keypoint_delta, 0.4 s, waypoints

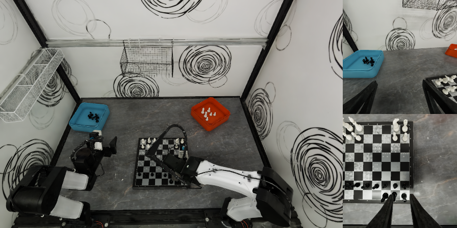R 52 799 322, -2 89 45, 100 1 2, 32. L -326 768 478, 14 16 98, 99 -2 -13, 90. Camera 896, 0 77 64, 100 0 0

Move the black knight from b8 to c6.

R486503492514509479493507478 L500500500
